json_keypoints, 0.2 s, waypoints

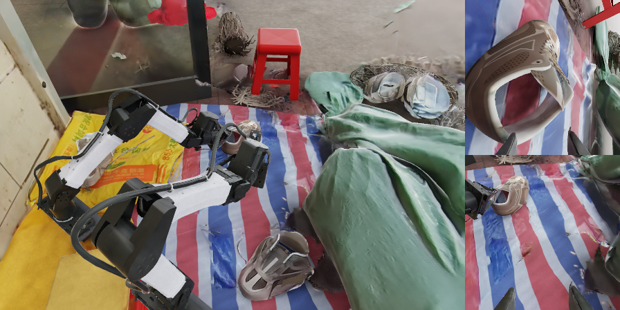R 395 -192 310, 76 28 -59, 34 -94 -2, 41. L 628 82 111, 85 -6 -53, 47 -40 79, 39. Camera -107 -495 969, 55 41 -72, 60 -80 0
{"right": {"points": [303.9, -226.0, 380.0, 384.7, -163.3, 310.1, 405.3, -221.1, 309.0]}, "left": {"points": [526.1, 88.7, 174.5, 641.3, 69.6, 134.0, 613.7, 93.6, 87.5]}}

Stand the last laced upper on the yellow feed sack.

{"right": {"points": [303.9, -226.1, 380.0, 384.7, -163.2, 310.2, 405.4, -221.1, 309.1]}, "left": {"points": [537.8, 77.5, 178.1, 656.6, 81.2, 144.1, 626.7, 83.1, 92.4]}}
